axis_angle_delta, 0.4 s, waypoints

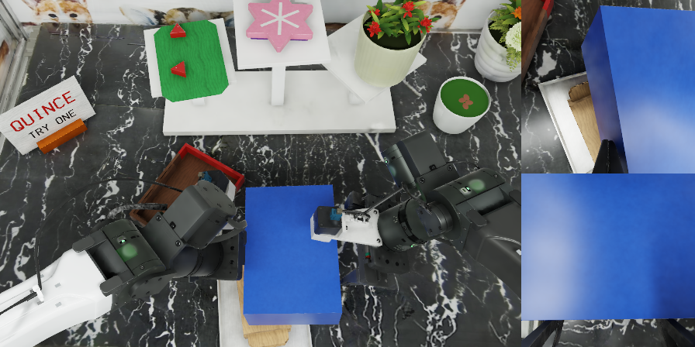R 200 -111 139, -3 54 -84, 100 1 -3, 87. L 194 47 134, 26 -47 -85, -15 -88 44, 0. Camera -17 6 836, 44 1 -90, 2 -100 -1

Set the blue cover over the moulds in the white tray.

right position: -1.7 4.5 1.1; rotation: 0.76 -0.31 0.57 7.3; gripper: 8.8
left position: -2.3 1.1 2.0; rotation: -0.75 -0.43 0.51 8.4
